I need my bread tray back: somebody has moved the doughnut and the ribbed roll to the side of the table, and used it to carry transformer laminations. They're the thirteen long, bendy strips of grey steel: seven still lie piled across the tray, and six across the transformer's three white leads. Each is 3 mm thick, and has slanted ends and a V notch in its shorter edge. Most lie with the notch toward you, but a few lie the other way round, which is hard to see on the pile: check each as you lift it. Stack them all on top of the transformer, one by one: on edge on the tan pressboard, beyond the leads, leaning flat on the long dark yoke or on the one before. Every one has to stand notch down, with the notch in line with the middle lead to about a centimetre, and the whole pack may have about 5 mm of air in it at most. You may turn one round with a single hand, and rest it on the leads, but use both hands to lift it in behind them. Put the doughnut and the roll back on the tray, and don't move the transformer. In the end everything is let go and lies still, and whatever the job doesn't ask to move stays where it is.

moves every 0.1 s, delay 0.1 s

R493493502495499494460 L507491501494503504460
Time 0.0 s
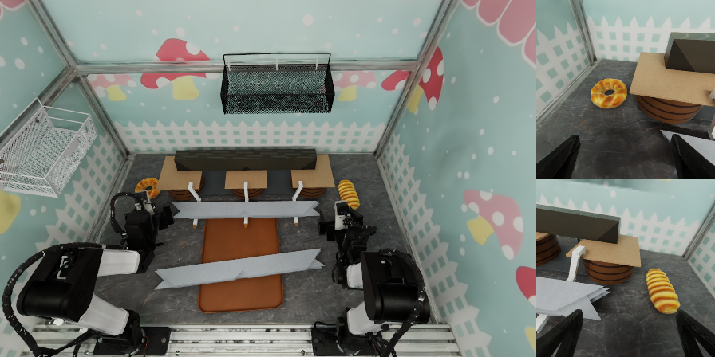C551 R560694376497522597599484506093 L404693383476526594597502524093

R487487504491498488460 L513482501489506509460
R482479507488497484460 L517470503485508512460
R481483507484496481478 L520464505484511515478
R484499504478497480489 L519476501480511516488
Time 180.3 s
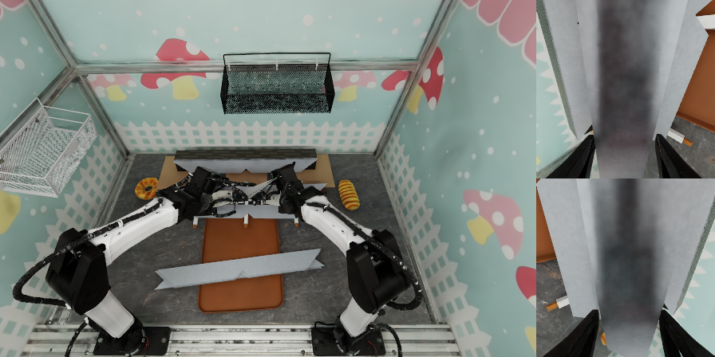C551 R521686386500571570494430571059 L458683384504572569506569428060

R495455524538505501500 L488456527538502503500
R499454524539503501500 L492457527538501503500
R501453526539502501500 L494455527539501503500
R500450528540502501500 L494453528540500502500
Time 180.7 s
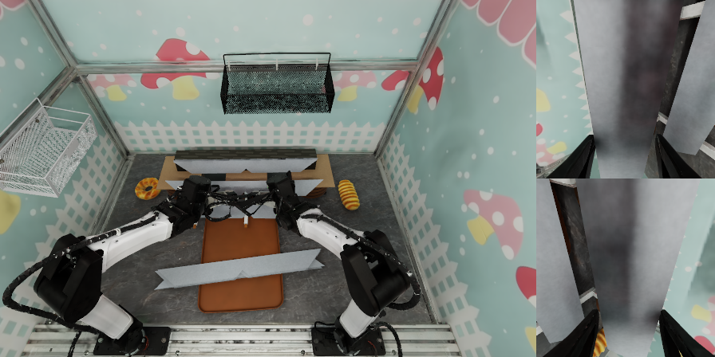C551 R519685391501551586497414551059 L455681390505553584502584446059

R499455537535502500500 L494459537535499502500
R499466545529502500500 L494469545529498502500
R499472543524501500500 L496474542523499501500
R499474544520501500500 L497476541520500501500
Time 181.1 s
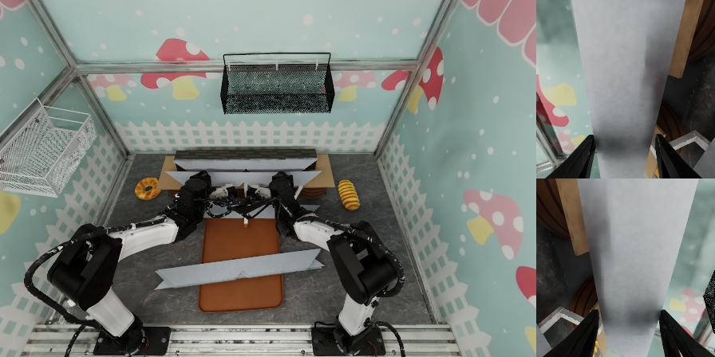C551 R518684401502532595497405532059 L454681400504534594502594466059

R499474544518500500500 L496476542518500500500
R498479544516500500500 L496480543516500500500
R499478531514499501500 L497479530514500500500
R499483523513499501500 L497484521513500500500
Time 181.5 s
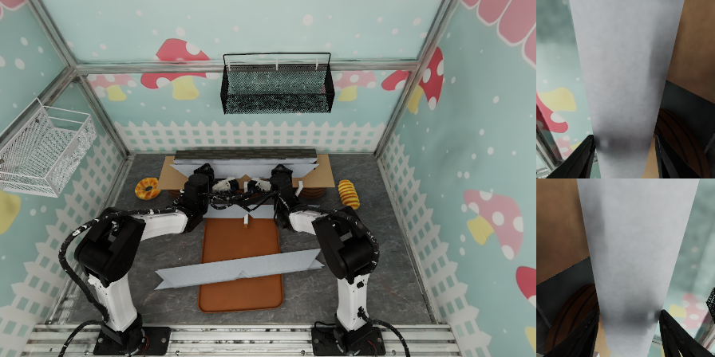C551 R518688413503526597497403526059 L454685412504528596501596472059

R499484518512500501500 L497485516512500500500
R499487519512500500500 L496488518512500500500
R499487518511500500500 L496488516511500500500
R499485516511500501500 L497485514511500500500
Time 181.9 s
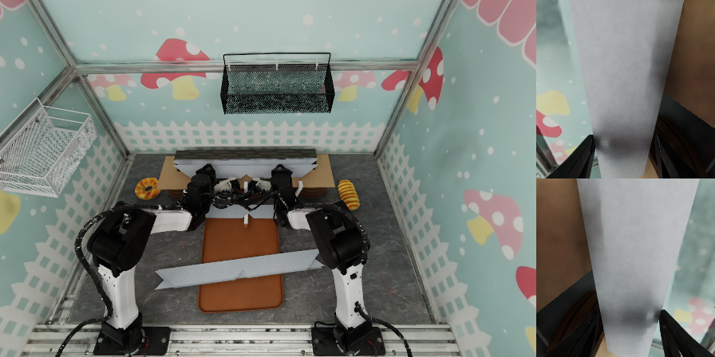C551 R518693418502523597496403523059 L454690416504526596502596474059

R499487514510500502500 L497485511510500501500
R500490512509500502500 L497487510509500501500
R500490510507500502500 L497488507508500501500
R500493509506500502500 L497490507507501501500
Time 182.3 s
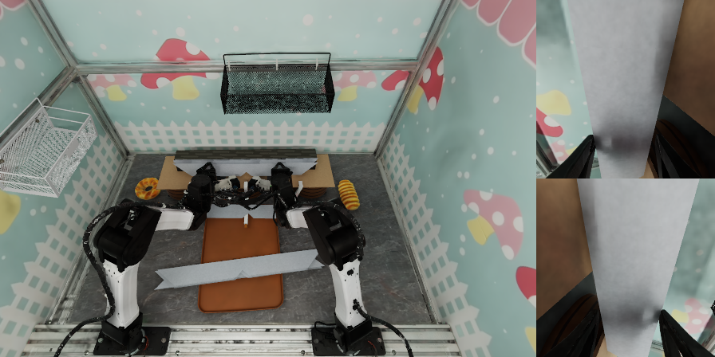C551 R518693420503520598496402520059 L454691418504523597502597477059

R500495509505500502500 L497493507506501501500
R500498510505500502500 L497496508505500501500
R500499509504500502500 L497496507505500501500
R500499507503499501500 L497496505504500501500
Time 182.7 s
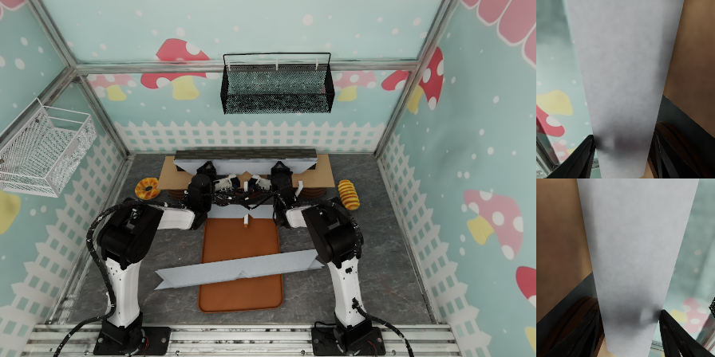C551 R518693422503517598496402517059 L454691420503521598502598479059

R500499505503499501500 L497497502503500501500
R500499504 L497496502
R501499504 L497496502
R501499504 L497496502
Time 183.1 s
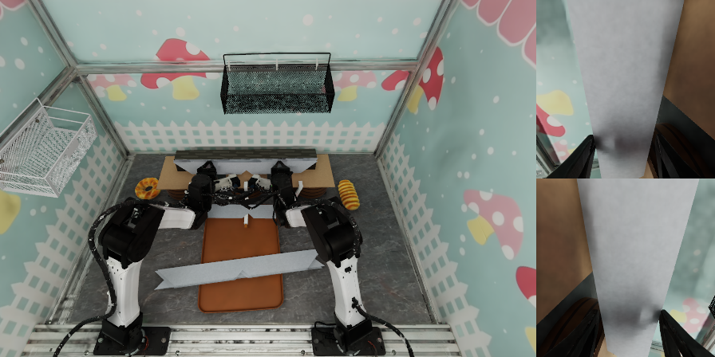C551 R518693422503516599496401516059 L454691420503520598502598480059

R501499504 L496497501
R501499503 L497497501
R501499502 L497497500
R501499502 L498497500
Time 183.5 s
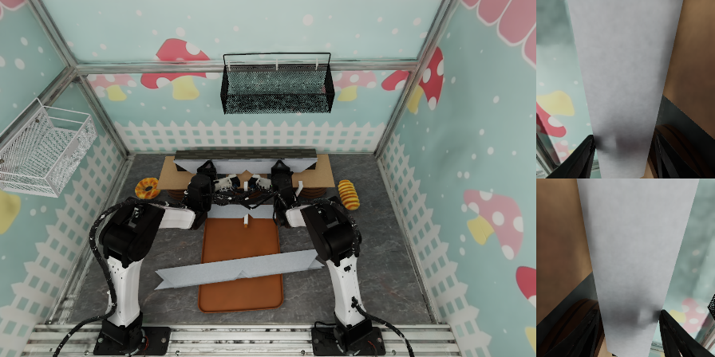C551 R518693423502515599496401515059 L454691421504519598502598481059

L498497500
L498497500
L498498500
L498498500
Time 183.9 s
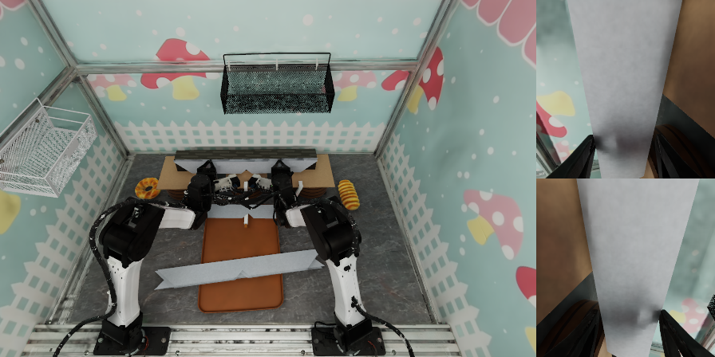C551 R518693423502515599496401515059 L454690421504518598501598482059

L498498499
L498498499
L498498499
L498498499
L498499500
L498499500
L498498500
L498499500
L498499500
L498499500
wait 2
R500499500500501501528 L498499500500500500528
R500499500500501501528 L498499500500500500528
R498496500500500501516 L502497500501500498516
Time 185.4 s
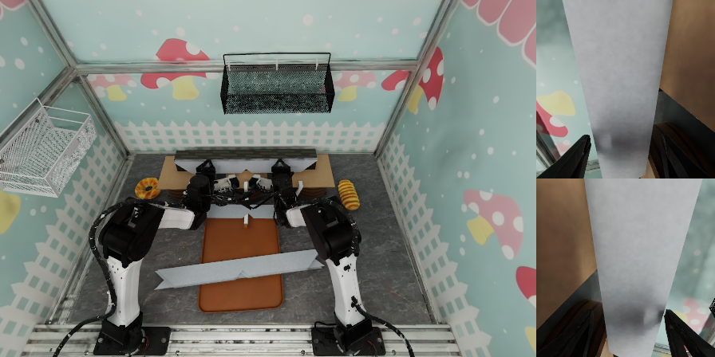C551 R519695423502516599495401516078 L452691421503519598498598481078

R494488499503499502500 L505495500501501496500
R494487499503499502500 L505496500501501496500
R495487499503500502500 L505496500501501496500
R497487499503500502500 L505496500501501496500
R498488500503500502500 L505496500501501497500
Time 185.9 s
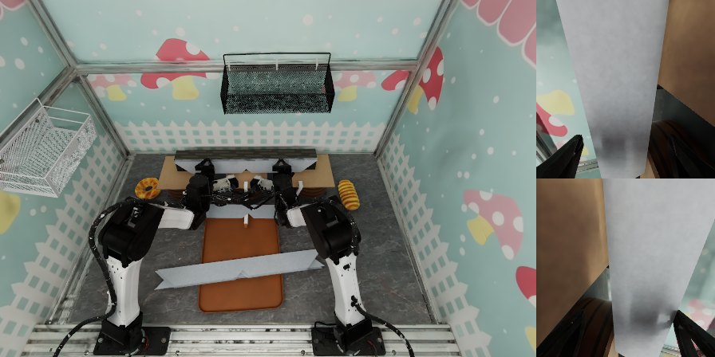C551 R519696423503518598495402518086 L452691421503519598498598481086

R498488495503500502500 L505496495501501497500
R498489491503500501500 L505496491
R499488482502500501500 L505495482
R500490473500500501500 L504490475500501499500
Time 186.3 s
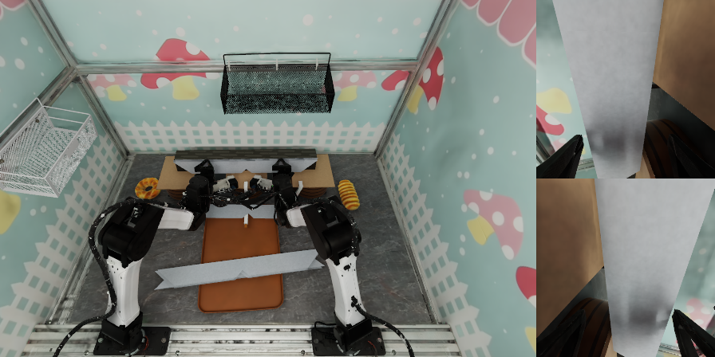C551 R519695423503517599496402517086 L451693420502521598500598479086

R502487464493500501500 L506479467495501498500
R502483459487500500500 L508471463490501498500
R503487467487501500500 L507475470490501498500
R503497469482501499500 L505488471484501499500
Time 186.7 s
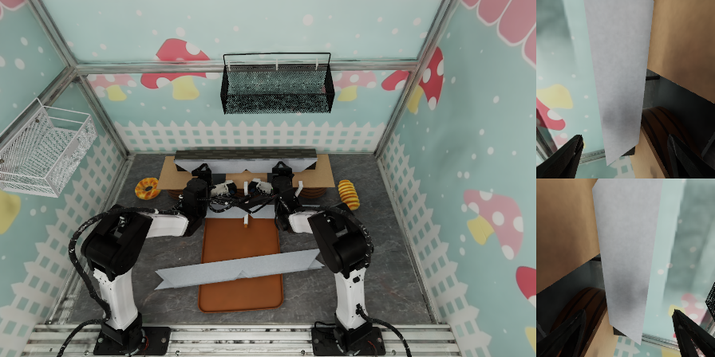C551 R518687413501521598498402521086 L452686410503525597502597475086

R505516469475501497500 L503508470477501501500
R504527469470501495500 L503519470471501502500
R502521472470500496500 L505513473471501501500
R499517475471499497500 L507508478472501500500
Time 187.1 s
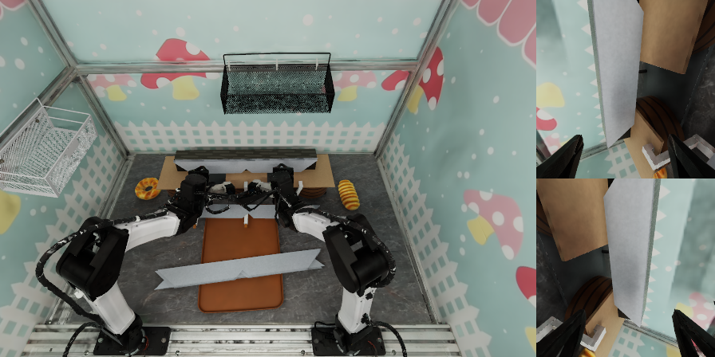C551 R518685405503539592498408539086 L451684402502543590502590457086

R499519476470499498500 L507509477472502499500
R498522475468498497500 L506513476471502499500
R499524474468498497500 L506515475470502499500
R500528474467498497500 L505515476470502499500
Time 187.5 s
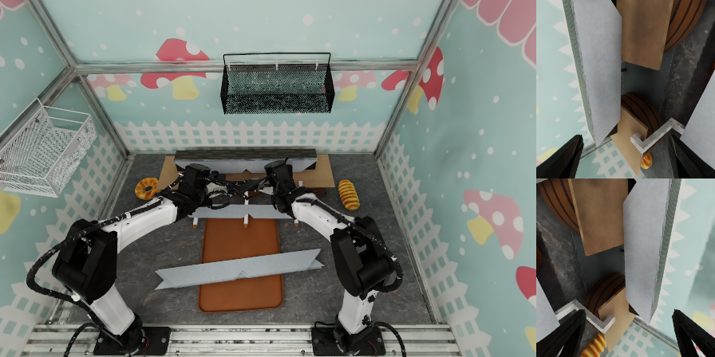C551 R517683401502558581499419558086 L452684398502563578504578437086

R502536473465498496500 L505519477469502500500
R504541472463498495500 L504528475467502501500
R505540470463498495500 L500532474465502501500
R508537470464499496500 L499530473465502501500
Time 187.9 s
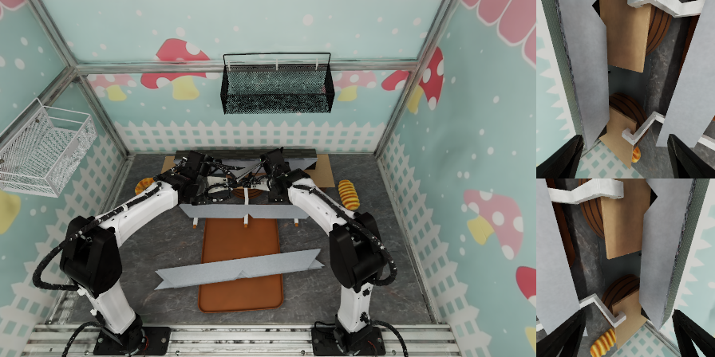C551 R514684396501576565497435576086 L454683395504578562505562422086

R509535470464500496500 L499526473466502501500
R509532473471499496500 L500522475474502501500
R508531472472499496500 L500522474475502501500
R508530471471499496500 L500522474474502500500
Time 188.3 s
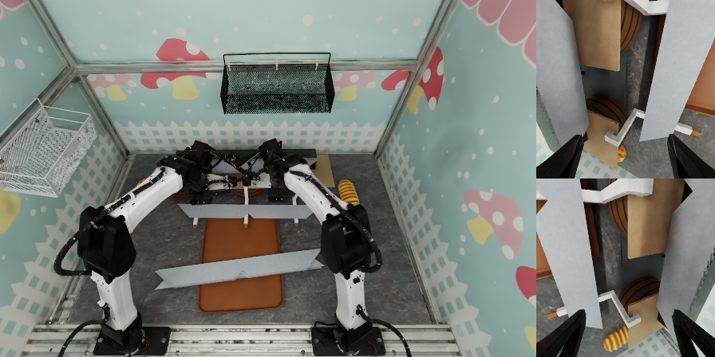C551 R515686393502588547497453588086 L454686392504591542506542409086

R507526476474499497500 L501519481477502500500
R508527476473499497500 L500520480475502500500
R510528472470499496500 L500520477473502500500
R508526474472499496500 L501518478475502500500
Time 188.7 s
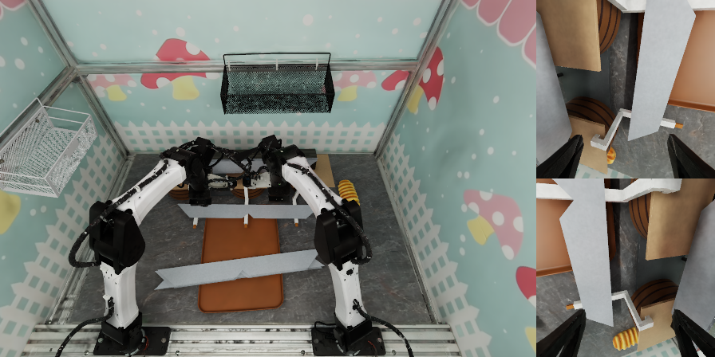C551 R515688391502595532497468595086 L454688390504596527506527404086

R508525475477499497500 L500517478480502500500
R509522473481499497500 L499515478484503501500
R508519477485499497500 L500512481488503500500
R507517482488499498500 L501510487491503500500
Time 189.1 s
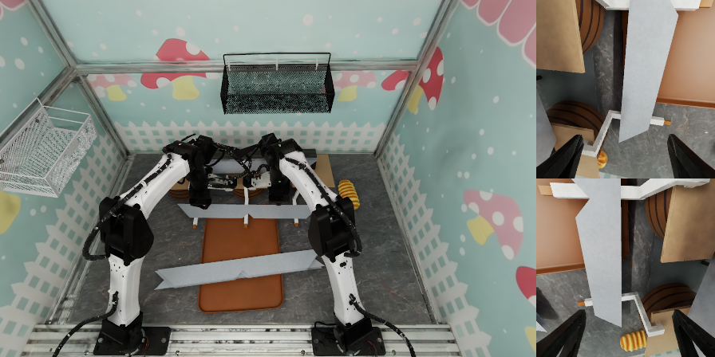C551 R515690388503598520496480598086 L454690388504599516506515401086

R506517485489499498500 L501511489492503500500
R506515488491499498500 L501510491493502500500
R505513491493499498500 L501507494495502500500
R503507494496499499500 L500503497
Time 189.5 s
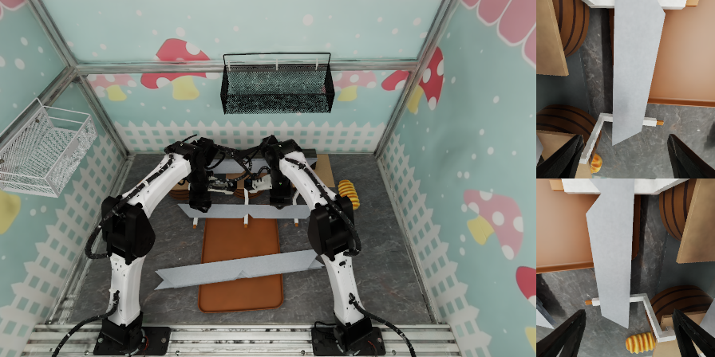C551 R516692386504599514497486599086 L454692385505599509505509401086

R501503496
R500502497
R501502498
hold
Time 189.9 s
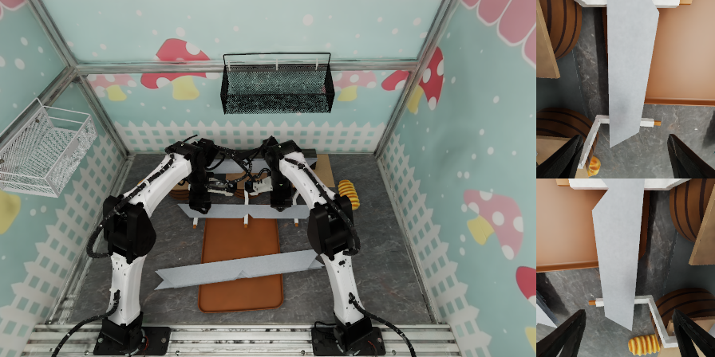C551 R517694384505599510496490599086 L454693385505600507504507400086

R500497501
R499496502
R499496502
R499496502
R499496502
R499496502
R499496502
R499496501
R499496501
R500497501
R500497501
R500497501
R500497500
R504511499498500500492 L502513501498500500491
R507523499495501500492 L503524502496501500491
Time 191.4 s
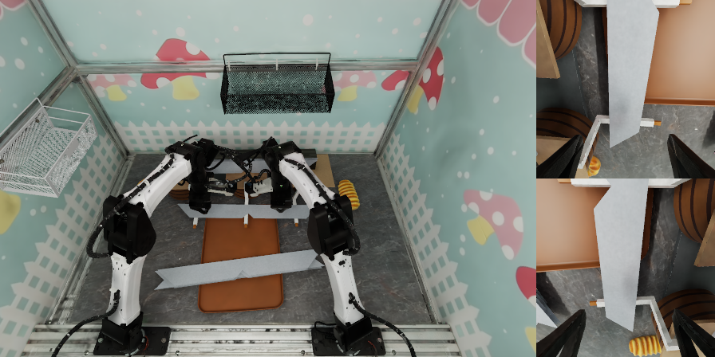C551 R517695384505599510496490599083 L454693385505600507504507400083

R508527498494501500495 L504528502495501500495
R508530497493501500500 L504534500493502501500
R507532496493501499500 L503534498492502500500
R505533496493501499500 L503530497493502500500
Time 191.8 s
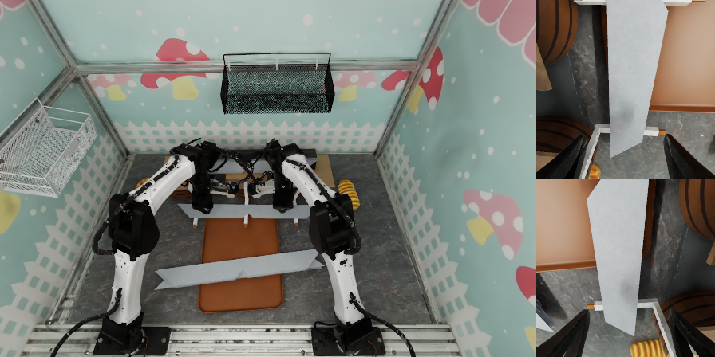C551 R519698385504600509497492600078 L455698386505600505504505400078

R505533496492501499500 L502526497493502500500
R504532496492500499500 L502523496494502500500
R504531495492500499500 L502520496494501500500
R504532494492500499500 L501517497496501500500
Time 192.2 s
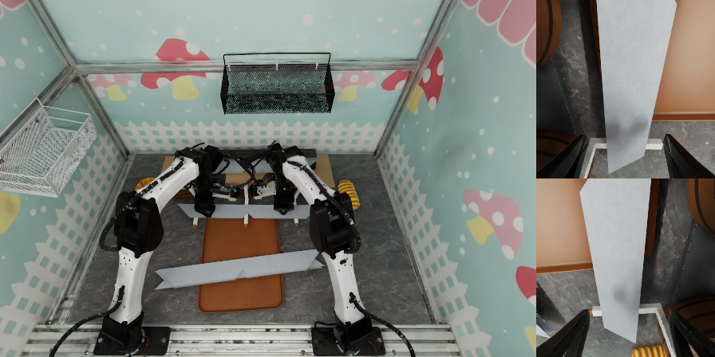C551 R520702385504600507498493600078 L455704386504600501503501400078

R503531494493500499500 L501516496497501500500
R503531494494500499500 L501517496497501499500
R503532495494500499500 L500519495496501500500
R502528495494500499500 L499517493496501500500
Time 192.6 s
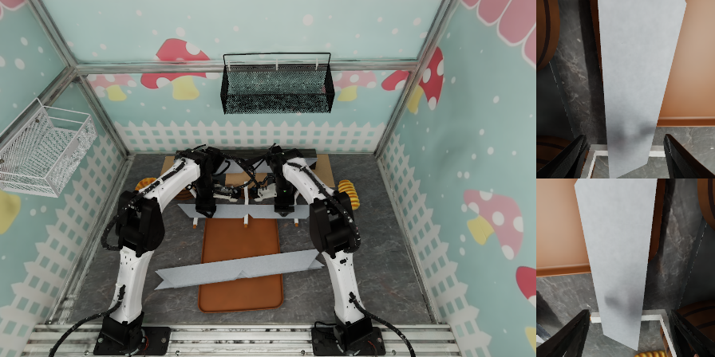C551 R520705384504600506498494600078 L456706387505600501502501400078

R502523496494500499500 L499515494496501500500
R502522495494500499500 L499515492495500501500
R502522494494500499500 L499512493496500500500
R502521494494500499500 L499512492496500501500
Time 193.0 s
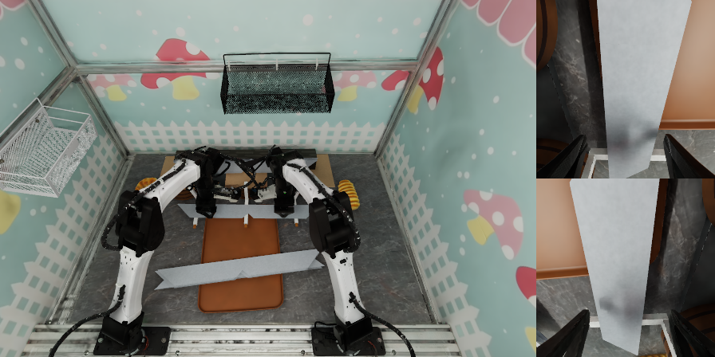C551 R520706385504600506498494600078 L456707387505600501502501400078

R503521494494500498500 L499512492495500501500
R503519494494500498500 L499510493496500501500
R503513495496500499500 L499507495497500500500
R502505497 L500504496
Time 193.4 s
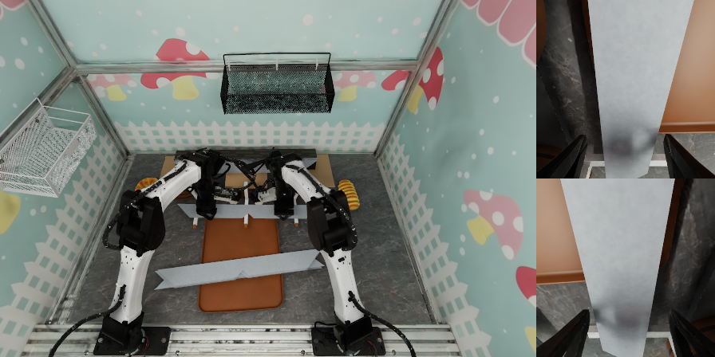C551 R520711384505600502498498600078 L456709386505600499502499400078

L500502498
R499497501
R499497501
R499497501
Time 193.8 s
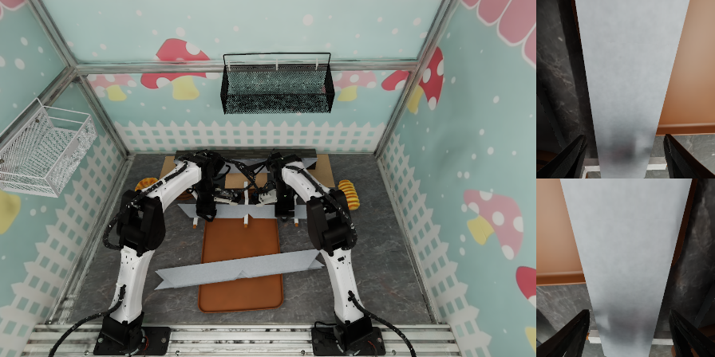C551 R521712383505600500498500600078 L456710386505600498502498400078

R499497501
R499497501
R499497501
R499497501
R499497501
R499497501
R499497501
R499497501
R499497501
R499497501
R499497501
R499497501
R500497501
R500498500
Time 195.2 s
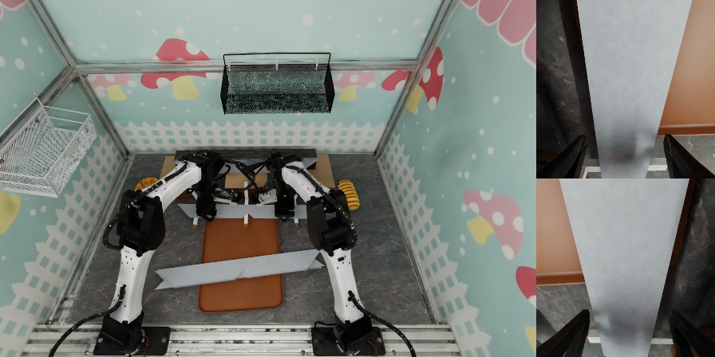C551 R521712383505600500498500600078 L456711386505600498502498400078

hold
hold
R500499500500500500476 L500499500500500500476
R500499500500500500476 L500498500500500500476
R500499500500500500488 L500499500500500500488
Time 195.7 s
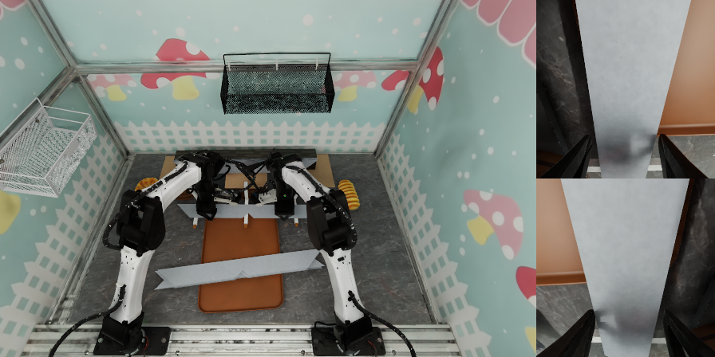C551 R521712383505600501498500600063 L456711386505600498502498400063

R500499500500500500495 L500499500500500500495
R500499500500500500495 L500499500500500500495
R500499500500500500495 L500499500500500500495
R500499500500500500505 L500499500500500500505
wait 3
R500493500 L500492501501500500500
R500486500502500500500 L500485501502500500500
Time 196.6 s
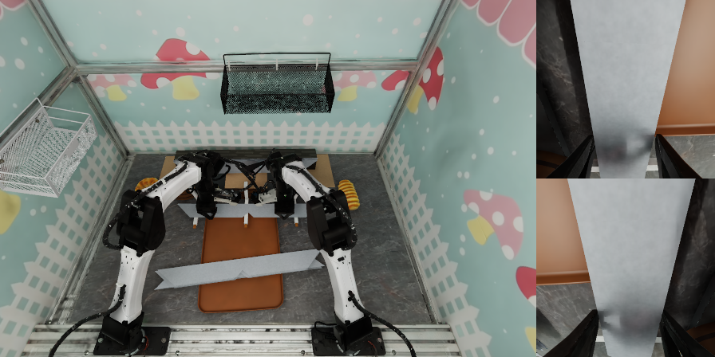C551 R521711383505600501498500600059 L456711386505600498502498400059

R501473500509500500500 L499471501510500500500
R502464501517500500500 L499459502517500500500
R503458504523500499500 L498450502523500501500
R502458508527500498500 L496448506527499502500
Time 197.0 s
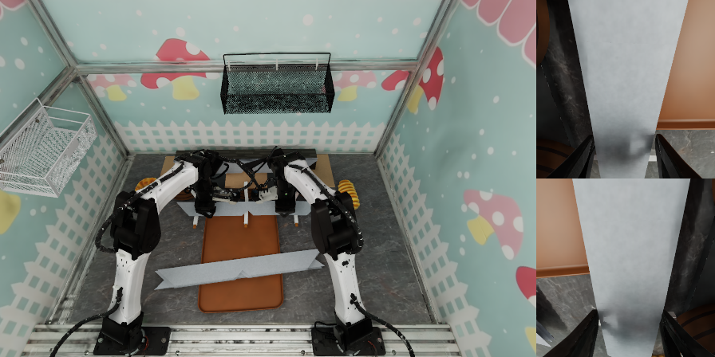C551 R521704382502600507499493600059 L456705385507600505501505400059

R501465513528500497500 L495455509528498502500
R501472515528500496500 L495463511528498503500
R501476517529501496500 L496467513529498503500
R502476519530501496500 L496466515530498503500
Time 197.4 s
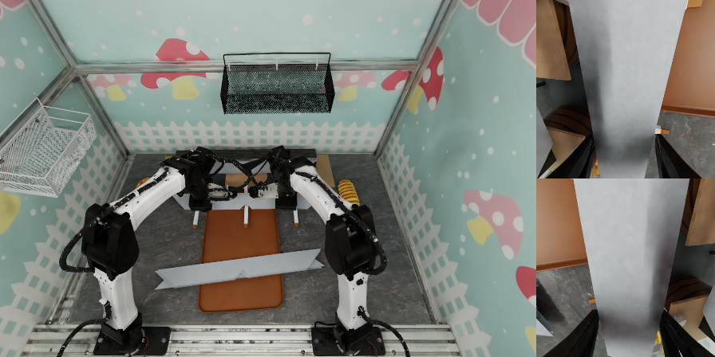C551 R520691381501595531499469595059 L455692384508596528502528404059

R502474521531501497500 L496465516531498503500
R501472523532501497500 L496463517532498503500
R501473524533501497500 L496464518533497503500
R501472524533502497500 L496464519533498503500
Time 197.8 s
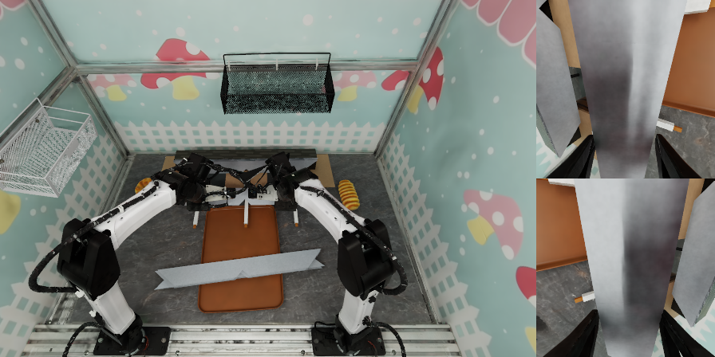C551 R519686382500585553498448585059 L454685384507586550503550413059

R501472525533502497500 L497464520533498503500
R500471526534503498500 L496462521534498503500
R500471527535503498500 L497463521535498504500
R501472526535503499500 L497463521535498504500
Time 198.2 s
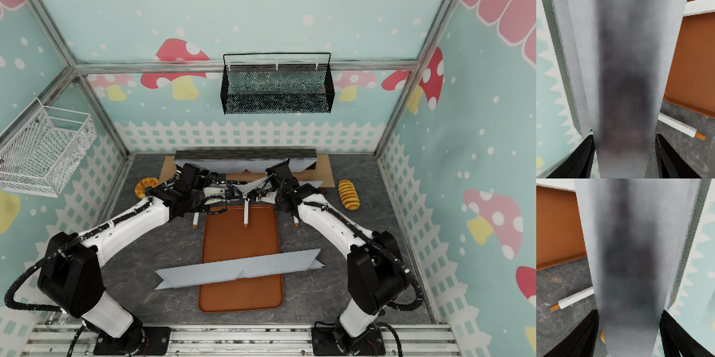C551 R519681386500567574497426567059 L453680386506569572504572431059

R501472527536503499500 L498464522536498504500
R502471527536503499500 L499464523536498504500
R502470529537504500500 L499463525537498504500
R502469530537504500500 L499462526537498504500
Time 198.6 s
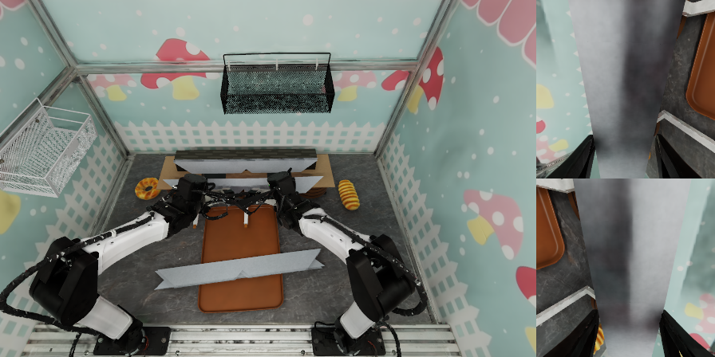C551 R518680391500547589496412547059 L453678391506549587504587451059

R502475539532504500500 L499468536532498504500
R501485547527504500500 L499479545527498504500
R499490543521502500500 L501484542521500503500
R499493543517501500500 L502487542517501503500
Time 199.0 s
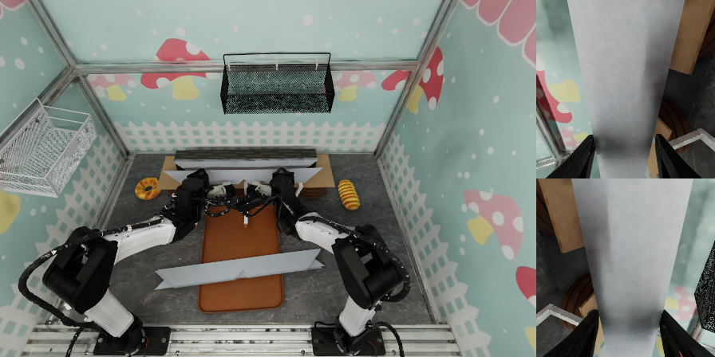C551 R518679401502529596497404529059 L453678399504532595503595468059

R499493544515500501500 L502486542515501502500
R499497545514500501500 L503491544514501502500
R500498532511500500500 L503492530511501502500
R500504522510501500500 L503498521510501502500
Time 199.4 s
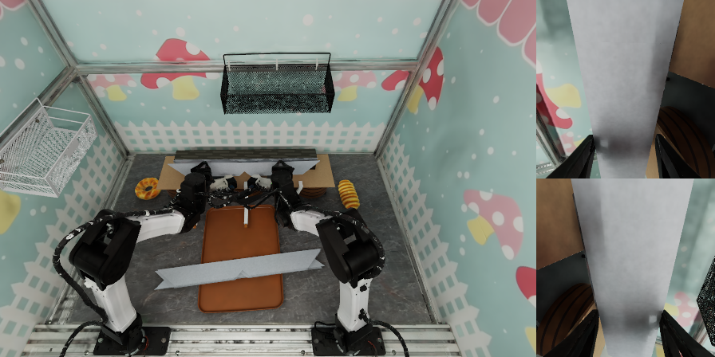C551 R518683413502523597497403523059 L453682411504526597503597474059

R500504517509501501500 L503498516509500502500
R500507518509501500500 L502501517509500502500
R500508516508501501500 L502502516508500502500
R501504514508501501500 L502498514508500502500
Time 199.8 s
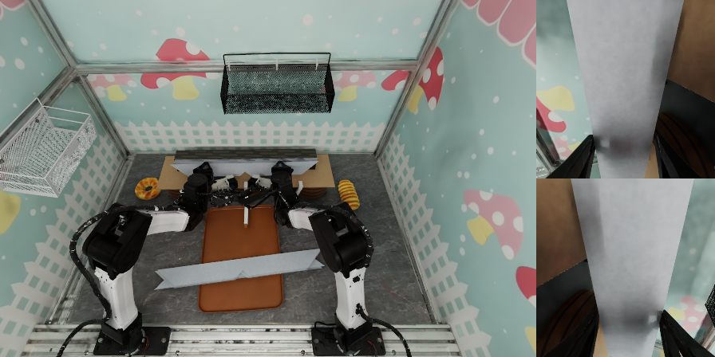C551 R518689417502522597497403522059 L452687415503525597503597475059

R501500513508501501500 L503494513508500502500
R501498512508501501500 L503492512509500502500
R501496511509501501500 L503489510509501502500
R501497510508501500500 L502491510508501502500
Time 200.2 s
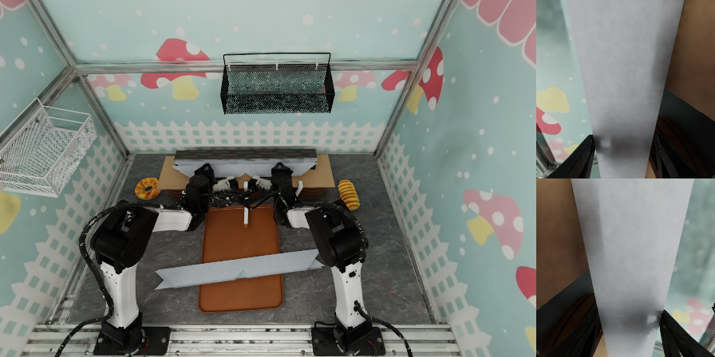C551 R518692419502521598497402521059 L452691417503524597503597476059

R501499510507501500500 L502493510507501502500
R501501511507501500500 L502496510507500502500
R501502510506501500500 L503497510506500502500
R502501508506501500500 L503497508506500502500
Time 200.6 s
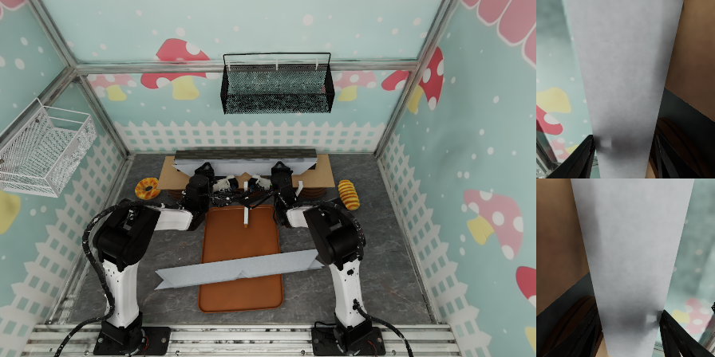C551 R518692421502520598497402520059 L452691418503522597502597478059

R502500506505501500500 L502497506505500501500
R501500505505501499500 L502496505505500501500
R501500504505501500500 L502497504504500501500
R501501505505501500500 L502497504504500501500
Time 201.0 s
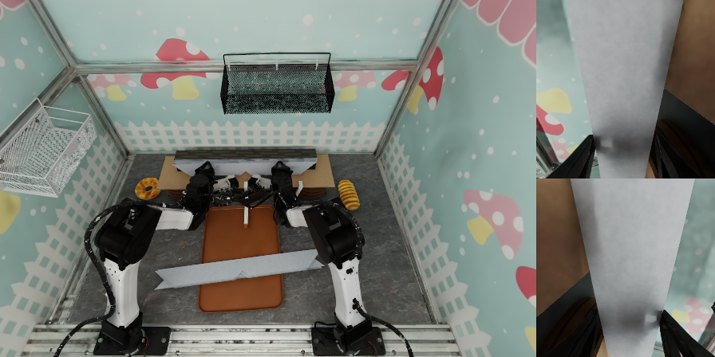C551 R518693421502519598497402519059 L452691419503521598502598479059

R501500504504500500500 L502497504504500501500
R500499502503500499500 L502496503
L502496501
L501497500
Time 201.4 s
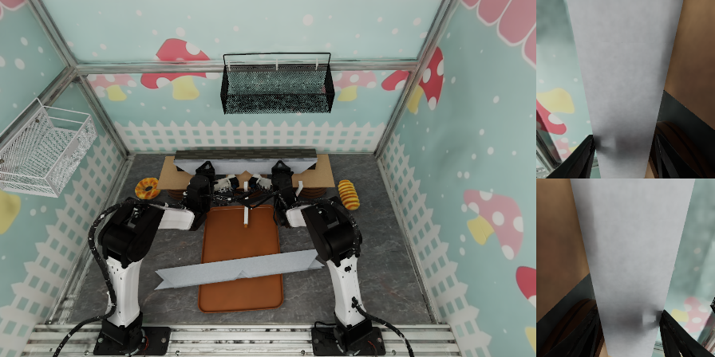C551 R518693423502516599498401516059 L453691420503518598502598482059

L501497500
L500497500
L500497500
L500497500
L500498500
L500498500
hold
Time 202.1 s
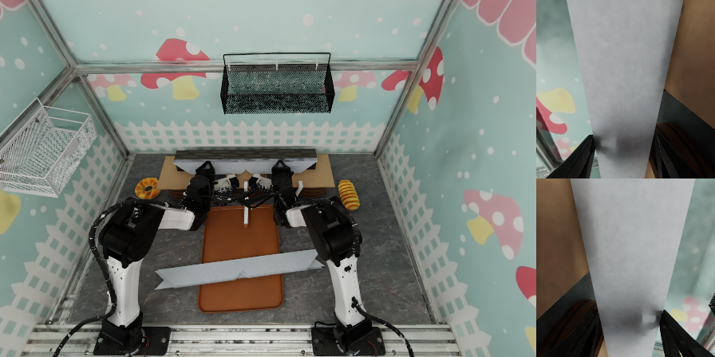C551 R518693423502515599498401515059 L453690420503517598502598482059

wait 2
R501501500500500499528 L500499500500500500528
R501501500500500499528 L500499500500500500528
R501501500499500503517 L500498500500500498517
R500501499499501505500 L500498500500500497500
